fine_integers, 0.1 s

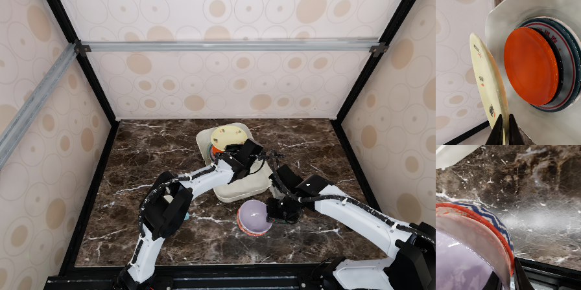R 185 -121 112, 2 31 -95, -5 -95 -31, 13. L 454 -4 144, 83 9 -55, -55 -5 -84, 7. Camera -116 67 894, 62 -2 -78, -2 -100 1
18523,-12097,11223,-28295,784,-142,1286,45395,-352,14396,-16886,15230,-8136,724

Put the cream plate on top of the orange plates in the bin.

18563,-12124,11215,-28312,788,-175,0,45554,-498,13040,-16830,15318,-8153,0
